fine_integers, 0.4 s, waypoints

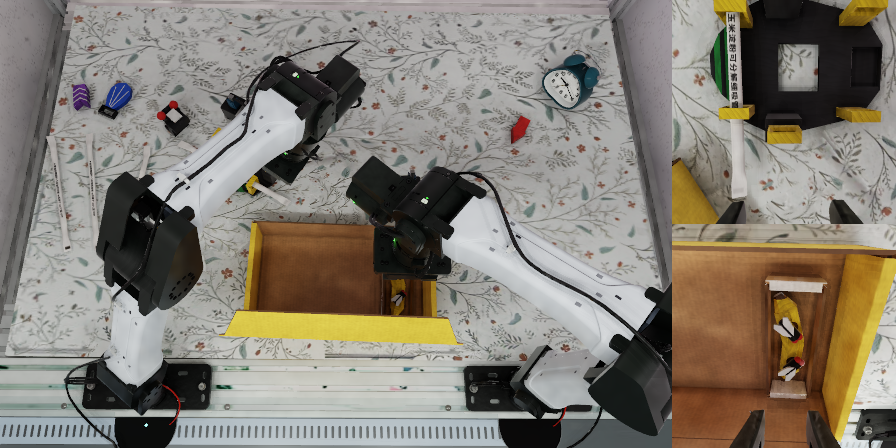R 171 -95 122, -5 1 -100, -2 -100 -1, 27. L 357 96 108, 19 27 -95, 86 -50 3, 44. Camera -6 11 867, 31 -1 -95, 1 -100 1
17072,-9531,12234,-31326,369,772,2745,35657,9611,10801,-25710,-14835,-4511,4410

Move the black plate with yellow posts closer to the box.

17077,-9535,12251,-31325,367,765,2712,35014,10156,10896,-25486,-14621,-4498,4458
